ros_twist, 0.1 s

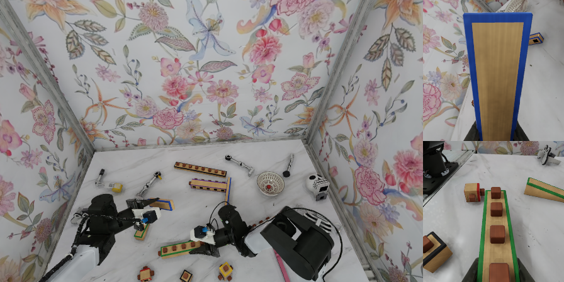R 219 44 47, -10 94 -34, 99 10 0, 31. L 329 155 163, 57 -75 -34, -68 -21 -70, 31. Camera -60 -28 866, 70 -3 -72, -6 -100 -2

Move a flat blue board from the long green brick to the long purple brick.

right_twist: {linear: {x: 0.000, y: 0.000, z: 0.000}, angular: {x: 0.00, y: 0.00, z: 0.00}}
right_gripper: {position: 0.000}
left_twist: {linear: {x: 0.000, y: 0.000, z: 0.000}, angular: {x: 0.01, y: 0.03, z: 0.00}}
left_gripper: {position: 0.000}
